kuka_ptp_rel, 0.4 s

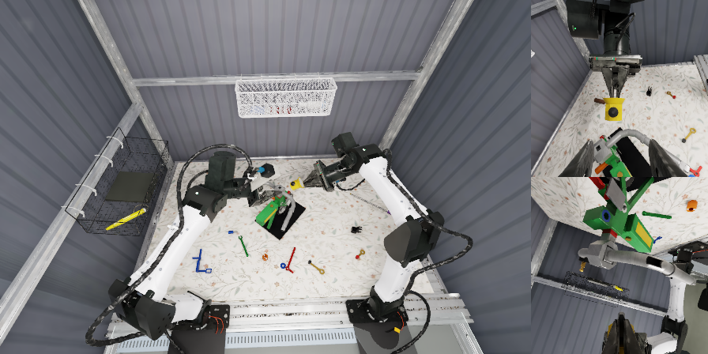R joints 16 107 111 -73 -54 96, 344 -66 287, -2 84 -54, -94 -20 -27, 6. L joints -26 77 82 -32 42 35, 288 37 364, 30 -89 -34, -94 -22 -25, 49. Camera -118 74 898, 64 -1 -77, -3 -100 -1

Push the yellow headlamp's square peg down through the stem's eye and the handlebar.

R: PTP_REL {A1 2.19, A2 -0.65, A3 -1.17, A4 2.31, A5 -3.07, A6 4.09}
R: GRIP(0.0)
L: PTP_REL {A1 -0.04, A2 0.00, A3 -0.07, A4 0.00, A5 0.00, A6 0.00}
L: GRIP(49.8)
